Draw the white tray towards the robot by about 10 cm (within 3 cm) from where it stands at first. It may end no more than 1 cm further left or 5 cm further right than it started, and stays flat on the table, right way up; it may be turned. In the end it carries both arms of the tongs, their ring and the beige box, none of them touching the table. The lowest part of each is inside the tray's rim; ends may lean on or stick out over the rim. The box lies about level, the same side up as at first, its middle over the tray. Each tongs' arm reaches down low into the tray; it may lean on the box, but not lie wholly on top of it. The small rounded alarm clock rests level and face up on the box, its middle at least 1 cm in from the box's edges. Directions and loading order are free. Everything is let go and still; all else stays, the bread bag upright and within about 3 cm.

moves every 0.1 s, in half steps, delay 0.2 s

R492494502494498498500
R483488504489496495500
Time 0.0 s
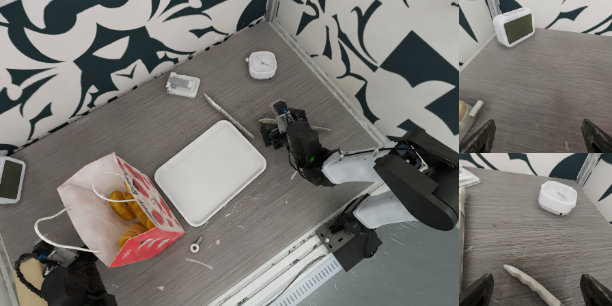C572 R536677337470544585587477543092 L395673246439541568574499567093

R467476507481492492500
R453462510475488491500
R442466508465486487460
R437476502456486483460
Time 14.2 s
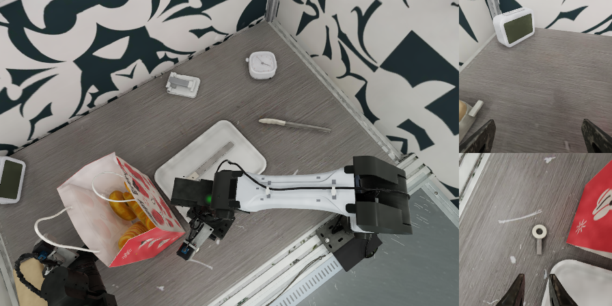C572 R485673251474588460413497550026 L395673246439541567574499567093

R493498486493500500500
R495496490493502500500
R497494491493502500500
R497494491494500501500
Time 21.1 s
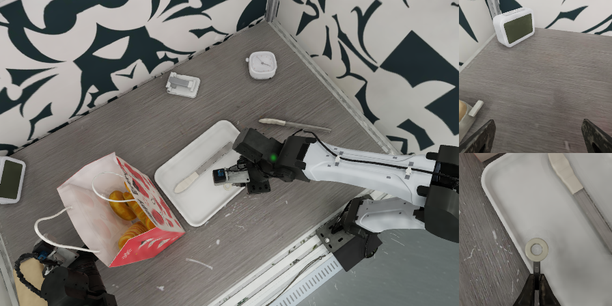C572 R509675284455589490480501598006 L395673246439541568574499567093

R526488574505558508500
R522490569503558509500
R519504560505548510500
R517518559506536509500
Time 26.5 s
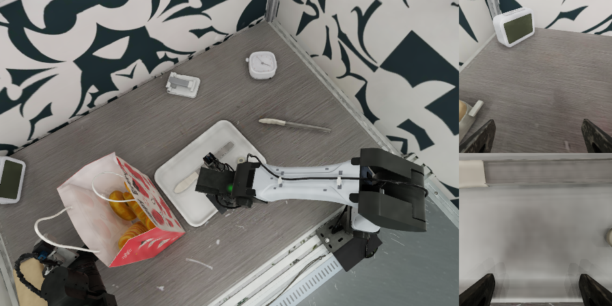C572 R501687281485597519571498570089 L395673246439542568574499567093

R552506450
R566508438
R575508432495502497500
R578508434495502497500
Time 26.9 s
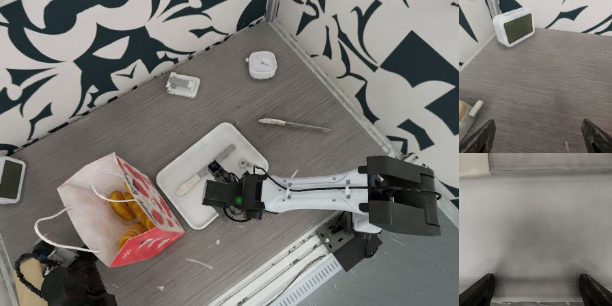C572 R504687275481596521572499570089 L395673246439542568574499567093

R581508433495504497500
R580508440496504495500
R577508443496506495500
R559508464496506495500 L496496495498500499500
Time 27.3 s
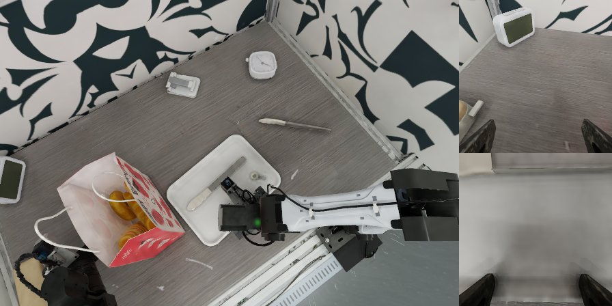C572 R513687265480596521570499571089 L395673246439542568574499567093

R544508483497506493500 L493492488495502497500
R522496510497506493500 L490484479492504495500
R510484521499504494500 L482472472490504493500
R503458525498504496500 L478460471488508492500
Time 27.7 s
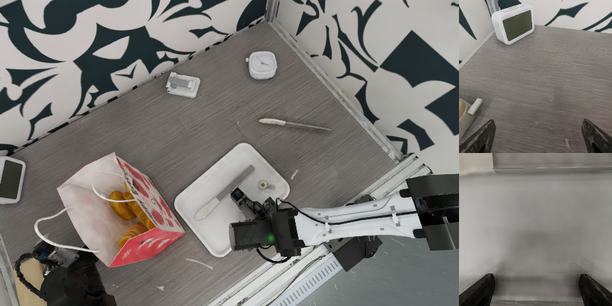C572 R518687259480596520571500571089 L395674245440544567574499567093

R491432525 L481464471485510490500
R499422538497494501495 L486474467480512487500
R518424550498488499495 L494484465478512486500
R532446550498486496492 L500492471480512487500
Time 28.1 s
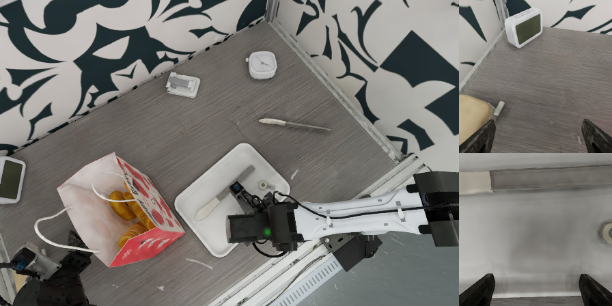C572 R516681262481596521573499568089 L390667240441547566574499567093

R545468553499478494492 L501490469481512485500
R550486556498472496492 L498488466483512486500
R548494555498470499492 L496480466485510490500
R555502555498466499492 L496478466483512489500
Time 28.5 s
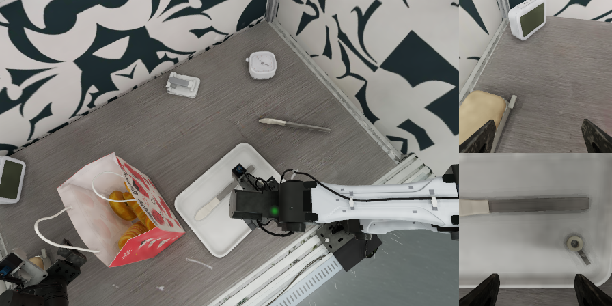C572 R519673272480596521571499570078 L388666235447557563576500565093

R551506554497464501492 L498480463482514488500
R543506547497466501492 L498482466484512487500
R539504549498464503492 L501486465481514485500
R538504551498460506492 L507492464479516484500
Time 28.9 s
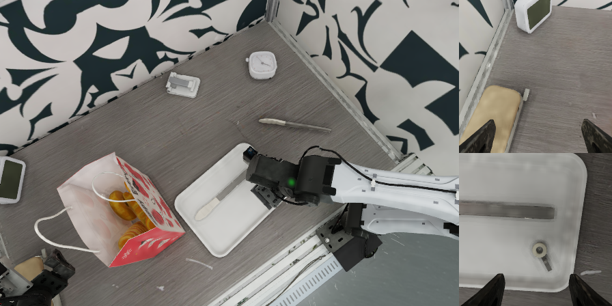C572 R528672283480596520565498576067 L384663229451564560578500563093

R534504546498466506492 L506492468481514485500
R533504545498464506492 L507500464479514481500
R531502548500460507492 L511508462476514478500
R528504542499466509492 L510508463478512479500
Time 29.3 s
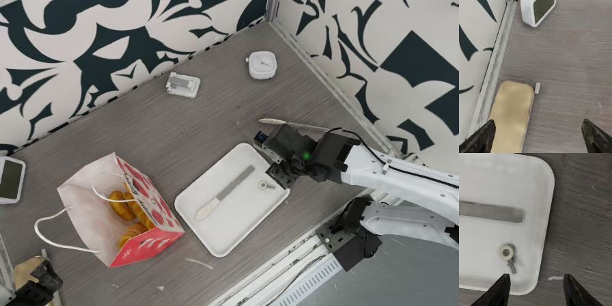C572 R536672294479596518557497582055 L382660224456570556580502560093

R529504547500464507492 L511506462480514480500
R527504551499460509492 L513506458478514479500
R525502550499464509492 L512506460480514480500
R522494557502464511492 L512504460480514480500
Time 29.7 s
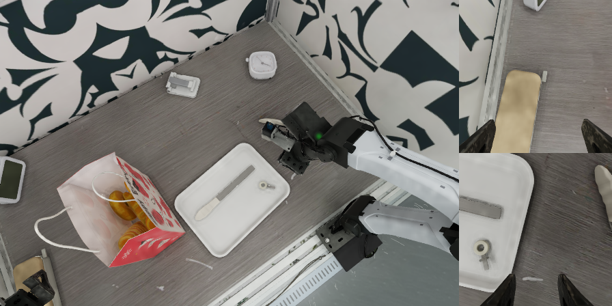C572 R543673303477596515548498588044 L380660219464579550582502557093

R521490559503460514495 L516506458479514477500
R524492558501464513500 L514506459481512478500
R527494561501462513500 L514506459481512478500
R523494553501462513500 L518506461483512479500
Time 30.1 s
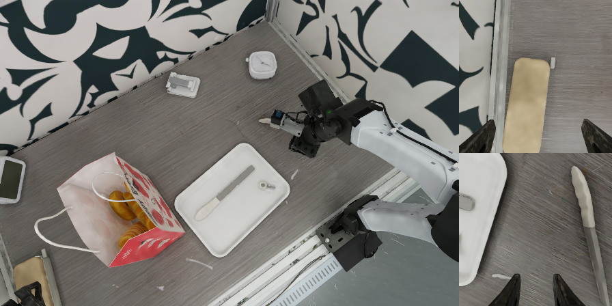C572 R550673314475596512539498592035 L378660213471585544585501553093

R522494547500464512500 L517506463481510481500
R518494535500468512500 L517506466483508482500
R513494525500472512500 L518504471486506484500
R509496515498476511500 L519504474487506487500
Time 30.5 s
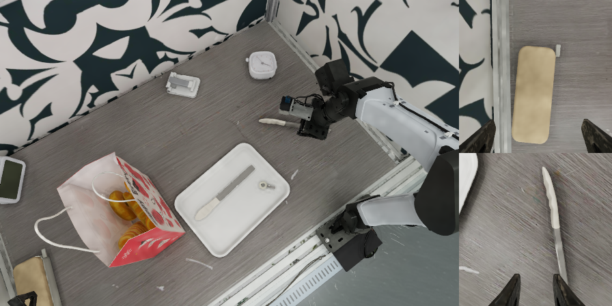C572 R556673325472596510528498596035 L377660209478589539587499550093

R508496510498480511500 L517504478489504488500
R503496507496484509500 L515502481490504489500
R502496504496486509500 L512502482492502490500
R502496504496488509500 L514502483492502490500
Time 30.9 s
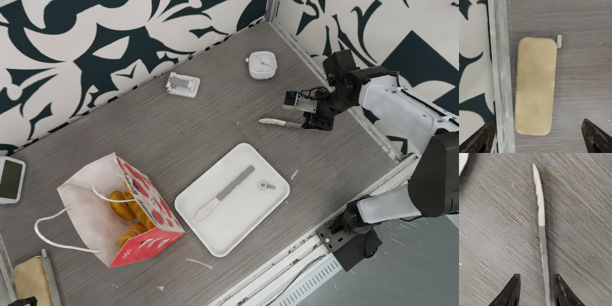C572 R559673330471595508519497598035 L378660207482592536588499548092

R503498502496490509500 L514502483492502490500
R503498502496490509500 L513500484492502490500
R500498500496492509500 L511500486492500490500
R496496495495494511500 L513500487495500490500
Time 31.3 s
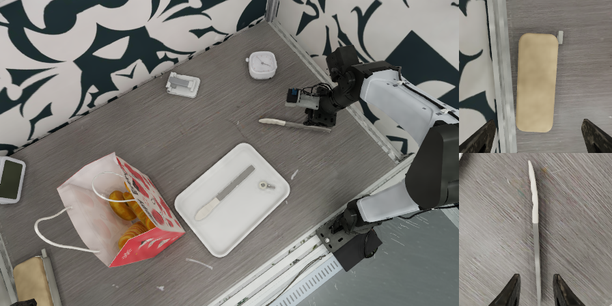C572 R560673333471595508515497599035 L378660206483592535588499547092

R494496491495496511500 L515502488497500491500
R493498488495496511500 L515502488497500491500
R493498488495496508500 L514502490497500491500
R495498490495496508500 L512500493497500493500
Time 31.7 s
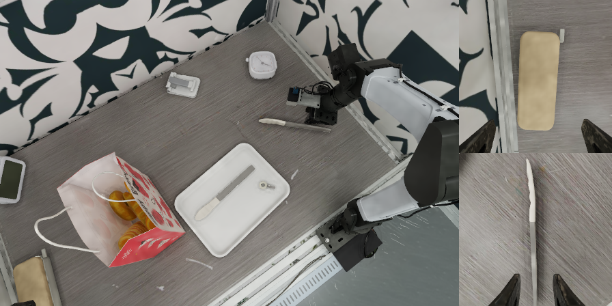C572 R561673334470595507513497599035 L378660205484593534588498547092

R497498491496498507500 L508500495
R497498493497498505500 L507500497
R498498496
hold
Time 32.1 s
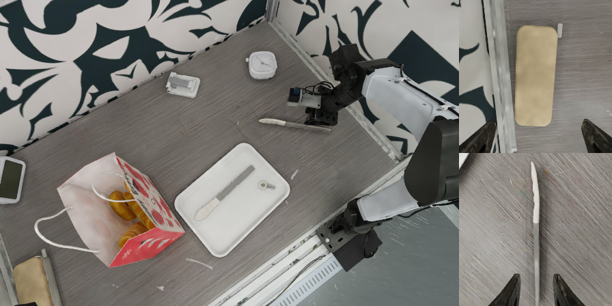C572 R561672333467594505512499599035 L379660205487594533588496547092

hold
hold
hold
R498514503 L488522507500504500500
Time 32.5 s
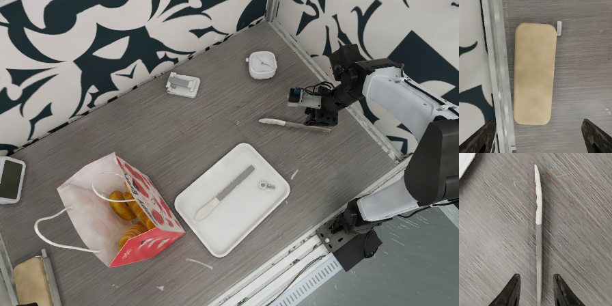C572 R560672333466594504511500599035 L379661204488594532588496547092

R492530505 L480546516500506500500
R487546508 L472572525500508500500
R486556507500498500500 L472584529502508501500
R487548501 L482570524501506503500
R487544501 L491560525
R488538500 L491550525
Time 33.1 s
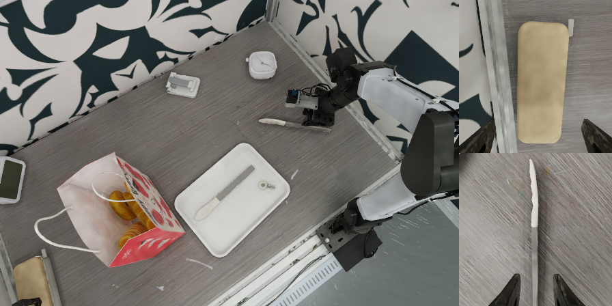C572 R560677334466594504511500599035 L375669206489594532589495546092

R488538497 L492552523
R490532493 L497546519
R489528495 L499542516
R491524496 L500536514
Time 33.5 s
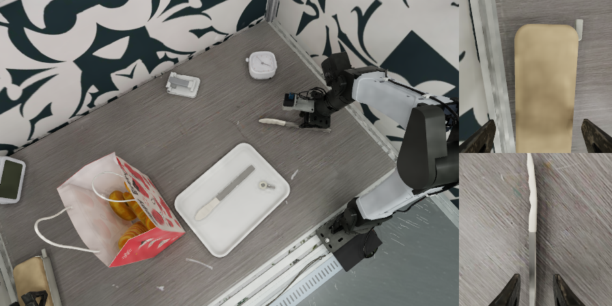C572 R559682335466594504510500599035 L373675208488594532590497543092

R493526493 L503536514
R494526491 L507538512
R492526490 L508538513
R492524490 L508538513
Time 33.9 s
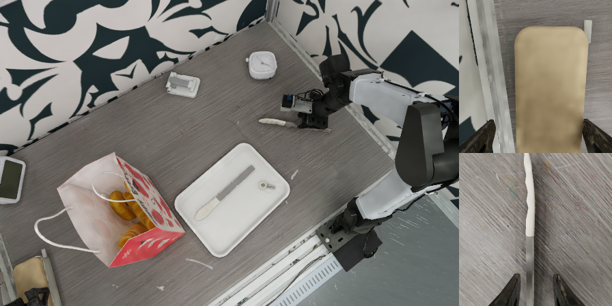C572 R558684335466594505510499599035 L372679210487594532590498543092

R492524490 L508536513
R495520490 L510530511
R495516490 L511524509
R495514490498502499495 L512520508500498496495
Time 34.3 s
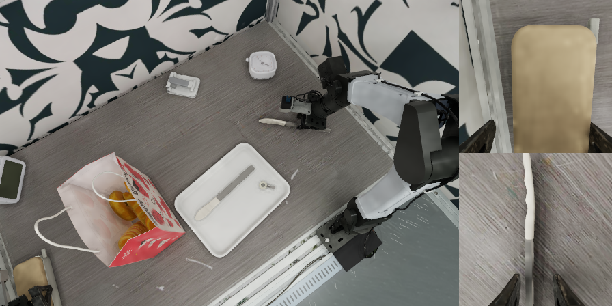C572 R558686336466594505510499599035 L371681210487594532590498543092

R496514488498502499495 L513520506500498496495
R496514488498502499492 L513518506500498496492
R497510491498502499492 L508512503499498497492
R498504499500500500492 L502504501501500498492
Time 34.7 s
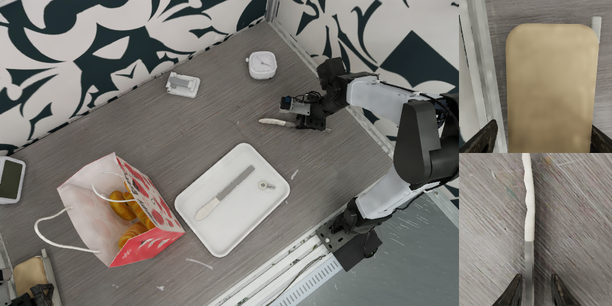C572 R557687335466594505510499599030 L372683211487594532590497543087

R499500502501500498492 L499500502500500500492
R500500500501500498492 L500498500500500500492
R501500498500500500492 L498498499500500500492
R503500499500500500493 L498498499500500500492
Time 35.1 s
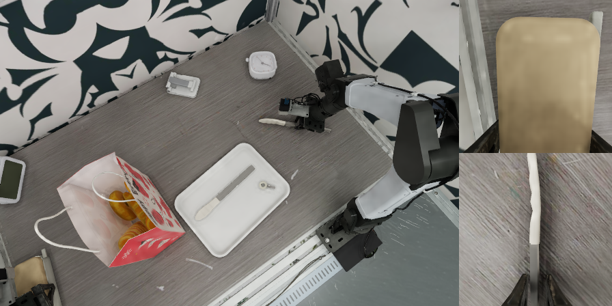C572 R557688334466594504511499599018 L373684211488594532590496544075

R503500499500500500494 L500498500500500500492
R503500499500500500495 L500498500500500500492
R503500499500500500495 L500498500500500500492
R503500499500500500495 L498498499500500500492
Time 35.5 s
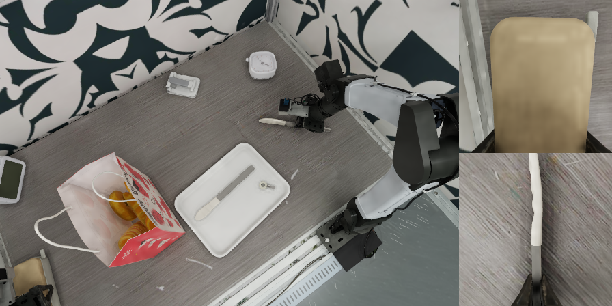C572 R557688334466594504511499599008 L373684211488594532590496544066

R501500498500500500495 L500498500500500500492
R501500498500500500506 L500498500500500500492
L500498500500500500492
L500498500500500500495
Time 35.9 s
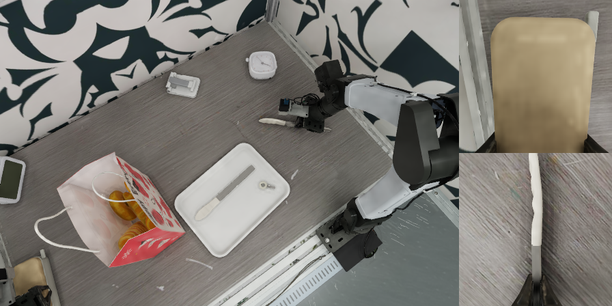C572 R557688334466594504511499599008 L373684211488594532590496544062

L500498500500500500506
hold
hold
hold
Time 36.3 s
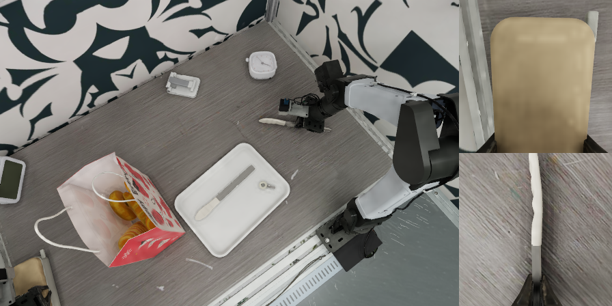C572 R557688334466594504511499599008 L373684211488594532590496544061

hold
R501472498 L500482496500504500500
R501442498 L503466492500506500500
R484410487498496499500 L510440485500512500500
R465382484503492499500 L512416482501516503500
R444404473506480502500 L521406478503520507500
R431440453503470499500 L530408479505522508500
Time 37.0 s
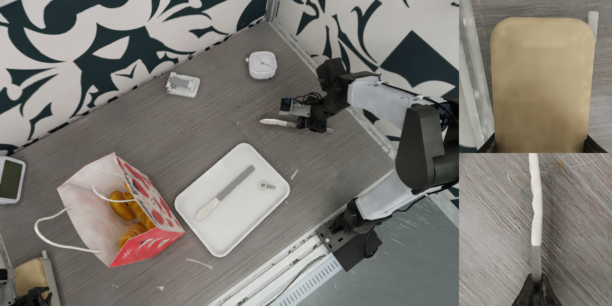C572 R556682332466594502510501599008 L375682210492595531591494542061

R440474449497472498500 L539428485506522506500
R438486453498472499500 L544450488506524502500
R436486456502472501500 L544462491506526502500
R428486453503468502500 L550470489506528502500
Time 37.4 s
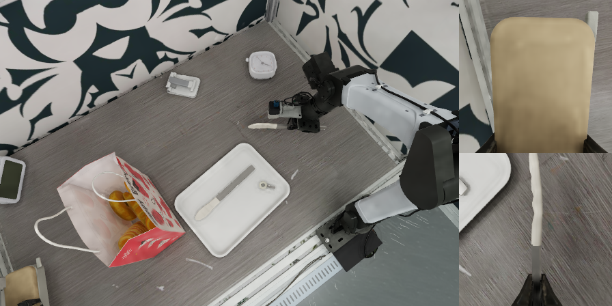C572 R546674326466594498496501600008 L378672207492595531594496535061

R445486467503476502500 L542476494506522502500
R445486467503478502500 L553480492504522500500
R440486464503476502500 L559482490504524500500
R427486455503472502500 L568482487506526499500
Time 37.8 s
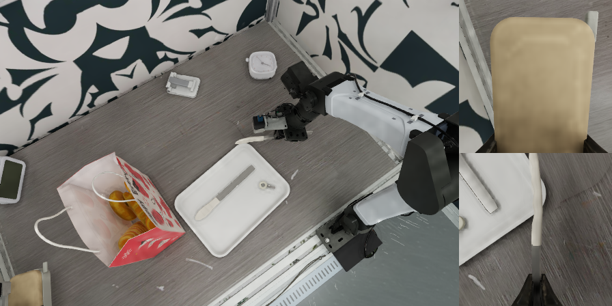C572 R536674318467594492480501598008 L383668205495595532597496525061

R438486467505478503500 L554484490507522500500
R439486472505480503500 L556484491507524500500
R433486475505478503500 L560486491507524500500
R420488469505474503500 L570484488507528500500
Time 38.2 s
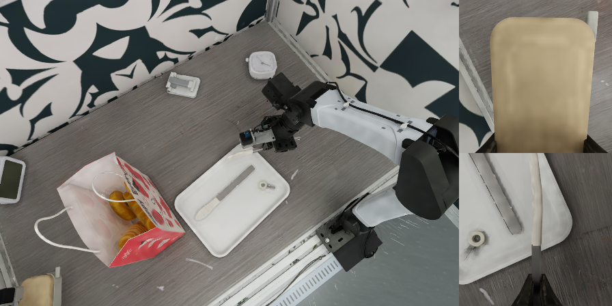C572 R528674310468594487466502594008 L390666203498595532599496516061

R431488477505478503500 L558484492507522500500
R434490476503480502500 L558486492507522500500
R429490473503478502500 L562490493507524497500
R417490466503474502500 L571490489507526497500
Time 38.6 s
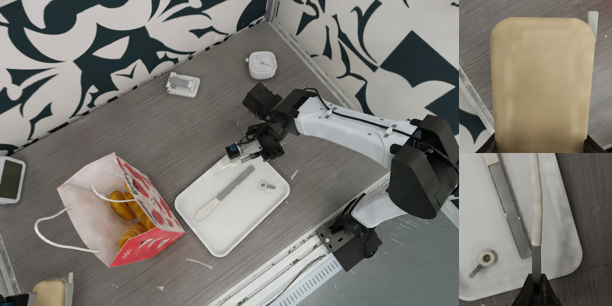C572 R519674303470594483453501588008 L398664201501595532600497506061

R432490468503478502500 L559488493507522497500
R437492469503476502500 L568488491507526497500
R435494468502472501500 L576488490507528497500
R435494472502472501500 L576490490506528494500
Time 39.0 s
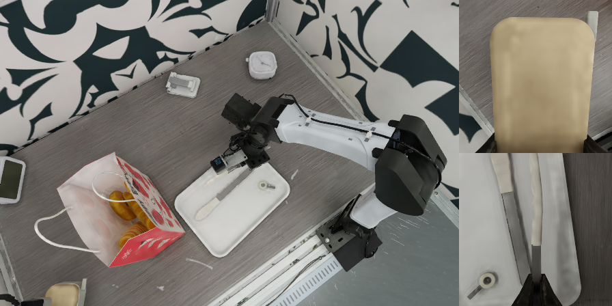C572 R509674297472594480442500581008 L405663199503595532600498496061

R439510470502476504500 L586488492506532494500
R449526472501484503500 L594488494506536494500
R463544483501490503500 L605490499506538494500
R468556494502494504500 L614490505505540492500
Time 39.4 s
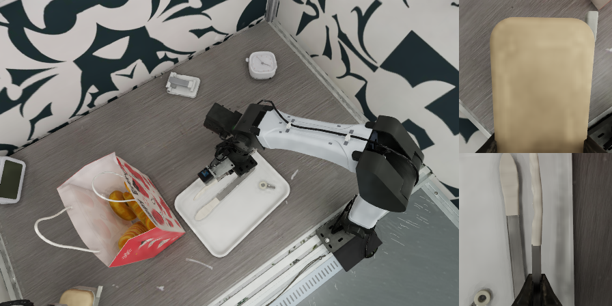C572 R501676292475594476432501574008 L414661197506595531599499484061

R477552502504498505500 L614492515505540492500
R483544504 L616494523505538489500
R481526504504498505500 L591498518505526489500
R480512506504498505500 L584500521503520488500
